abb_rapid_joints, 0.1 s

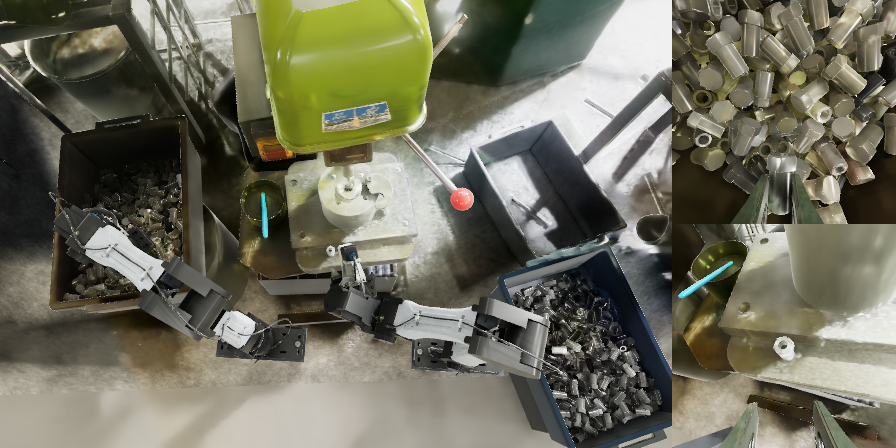R joints 76 79 29 1 35 45, 170 48 73, 69 38 -62, 36 -92 -16, 39. L joints 62 95 77 -67 6 14, 163 500 129, 14 3 -99, 73 -67 8, 17. Camera -93 14 1183, 32 5 -95, 6 -100 -3
T_ROB_R: MoveAbsJ [75.7,79.1,28.8,1.1,34.7,45.4], vmax, fine, tool0;
T_ROB_R: g_MoveTo 39.3;
T_ROB_L: MoveAbsJ [61.8,94.7,76.5,-66.7,6.0,14.0], vmax, fine, tool0;
T_ROB_L: g_MoveTo 17.2;

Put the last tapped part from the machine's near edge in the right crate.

T_ROB_R: MoveAbsJ [78.1,90.4,34.7,5.5,45.5,45.3], vmax, fine, tool0;
T_ROB_R: g_MoveTo 40.3;
T_ROB_L: g_MoveTo 12.8;
